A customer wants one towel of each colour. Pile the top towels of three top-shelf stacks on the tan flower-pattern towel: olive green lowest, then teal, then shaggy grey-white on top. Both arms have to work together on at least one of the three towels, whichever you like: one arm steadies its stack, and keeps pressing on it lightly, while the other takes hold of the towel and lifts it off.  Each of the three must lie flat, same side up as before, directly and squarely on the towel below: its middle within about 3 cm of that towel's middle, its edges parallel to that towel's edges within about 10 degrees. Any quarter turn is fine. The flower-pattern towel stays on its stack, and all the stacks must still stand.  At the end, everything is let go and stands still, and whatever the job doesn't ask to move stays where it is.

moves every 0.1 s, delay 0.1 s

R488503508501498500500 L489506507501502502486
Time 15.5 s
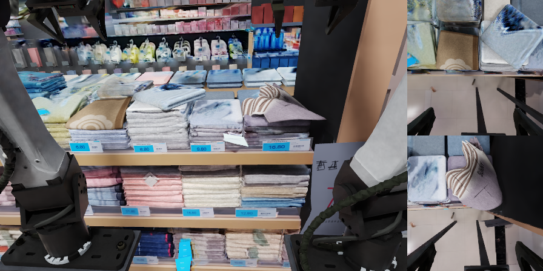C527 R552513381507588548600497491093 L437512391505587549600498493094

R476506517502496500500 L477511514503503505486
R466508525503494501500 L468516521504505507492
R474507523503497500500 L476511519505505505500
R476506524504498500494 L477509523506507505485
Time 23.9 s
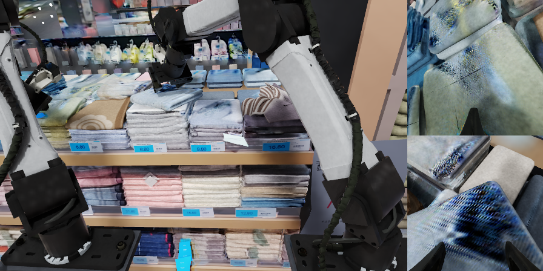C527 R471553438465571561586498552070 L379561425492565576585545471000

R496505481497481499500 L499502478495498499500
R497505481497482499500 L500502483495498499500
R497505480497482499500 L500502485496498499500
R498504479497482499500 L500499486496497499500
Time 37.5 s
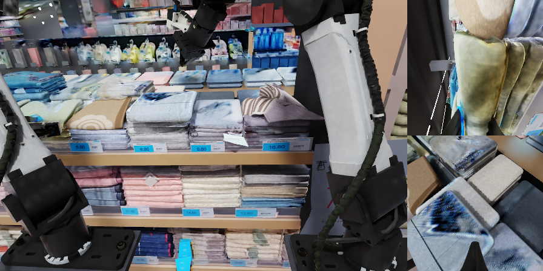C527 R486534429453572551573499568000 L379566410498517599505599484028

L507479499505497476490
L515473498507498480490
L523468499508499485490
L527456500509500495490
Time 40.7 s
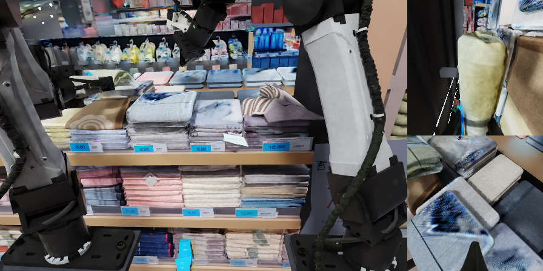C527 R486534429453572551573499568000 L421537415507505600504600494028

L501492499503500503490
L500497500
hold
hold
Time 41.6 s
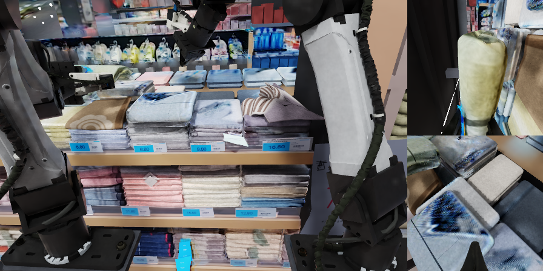C527 R486534429453572551573499568000 L421537414507503600500600497028

L499542498490500500490
L498534498491500501490
L498528498493500501490
L498524499494500501490
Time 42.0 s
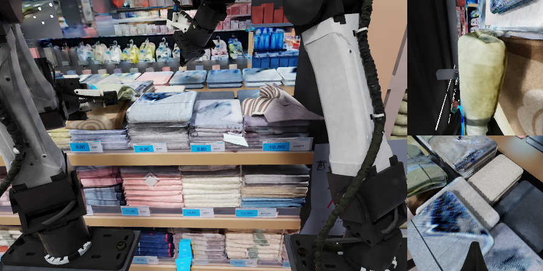C527 R486534429453572551573499568000 L422547413507512599500599488028

L499519499495500500490
L498517499495500500490
L498515499496500500490
L499517499495500500490
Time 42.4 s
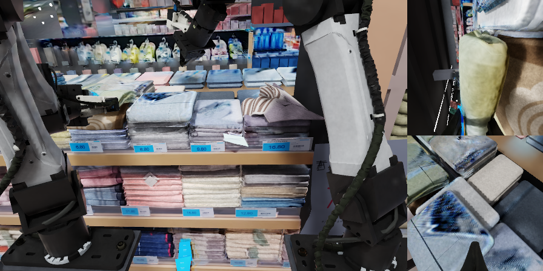C527 R486534429453572551573499568000 L421551413506516599499599484028

L499519498495500499490
L499518498495500499490
L499518498494500499490
L499516498495500499490
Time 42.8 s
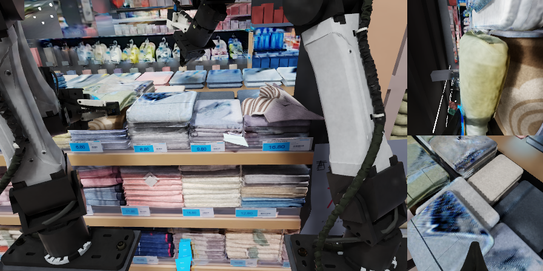C527 R486534429453572551573499568000 L421554413506519598498598482028

L499514498496500499490
L499514498496500498490
L499512498496500498490
L499510499497500498490
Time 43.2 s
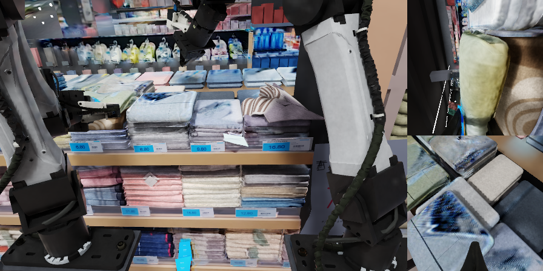C527 R486534429454572551573499568000 L421556412506520598498598480028

L499510499497500498490
L499509499497500498490
L499508499497500498490
L499506498
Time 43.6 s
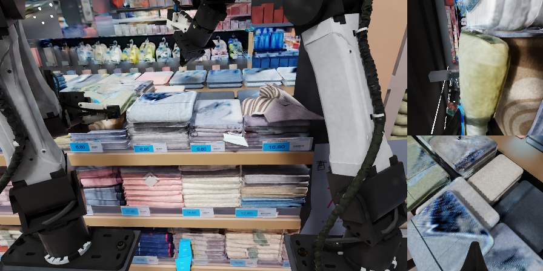C527 R486534429454572551573499568000 L421557412506521598498598479028

L499505499
L500505499
L501504499
L501502499
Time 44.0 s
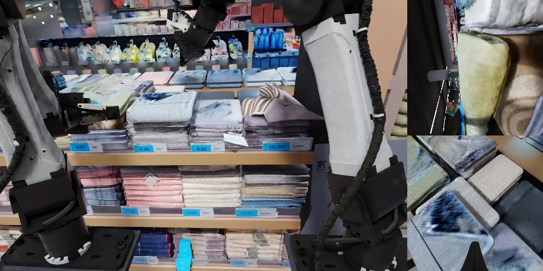C527 R486534429454572551573499568000 L421558412506522597499598478028

L501502499
L502501500
hold
hold
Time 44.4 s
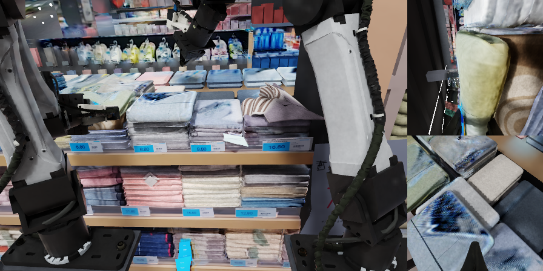C527 R486534429454572551573499568000 L421558412506522597499597478027

L501497502496501500517
L501493503493501500517
L501489505488500501517
L500492505483500501505
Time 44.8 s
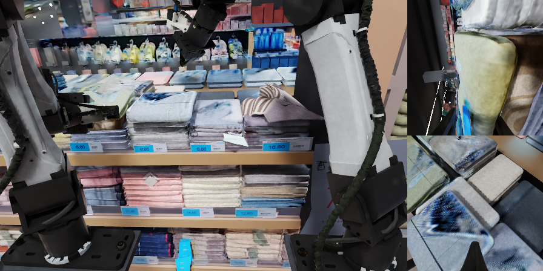C527 R486534429454572551573499568000 L421557412507526596500597474044

L500498503477499500506
L500505500472498499500
L500509497470497499506
L501510494469497499505
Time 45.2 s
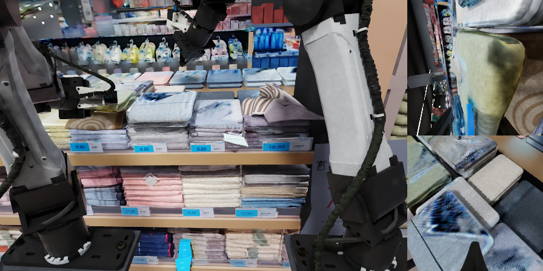C527 R486534429454572551573499568000 L420553416507545589500589455052

L500509483476498500509
L500509474482498500507
L500511475488499500500
L499503476495499501500
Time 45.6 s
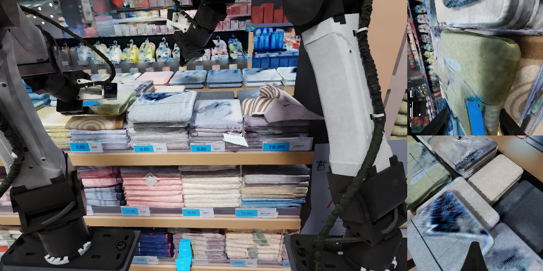C527 R486534429454572551573499568000 L421554412507560580501580440061

L498500479499499501500
L499501479501500501500
L501500483
L502499486502501500500
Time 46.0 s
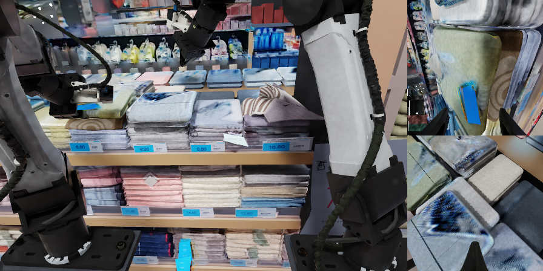C527 R486534429454572551573499568000 L419554406505561579501579439061

L502499488
L502499488502501500500
L502498489503502500500
L502498490503502500500
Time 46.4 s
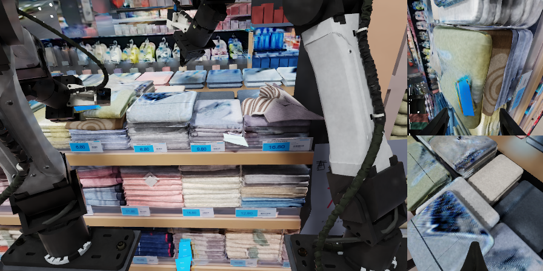C527 R486534429454572551573499568000 L419554403505559581502581441061

L502498494
L503497498
L502497499
L502497499
